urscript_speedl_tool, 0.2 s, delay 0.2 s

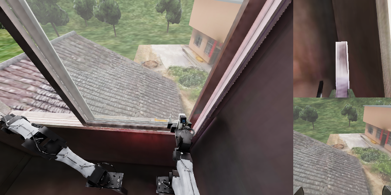R 201 607 409, 7 3 100, 100 -1 -7, 92. L -737 715 346, -29 93 22, 21 -16 96, 14. Camera 841, 0 71 70, 100 0 0

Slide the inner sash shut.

speedl(in_tool([0.005, -0.002, -0.038, 0.00, 0.03, 0.00]), a=5) # right
rq_move(0) # right
speedl(in_tool([0.000, 0.000, 0.000, 0.00, 0.00, 0.00]), a=5) # left
rq_move(255) # left
